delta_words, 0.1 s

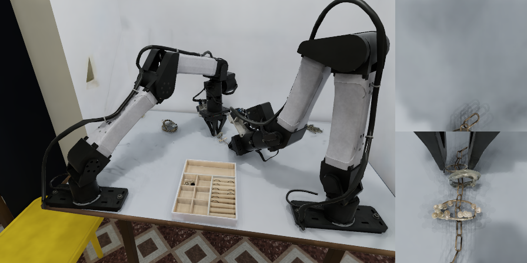R 123 453 701, -43 58 69, 85 1 53, 11. L 69 448 785, 7 99 -13, 86 1 52, 18. Camera 467, 0 49 87, 100 0 0

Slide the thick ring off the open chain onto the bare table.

R close 10 L down 2 away 1 close 4
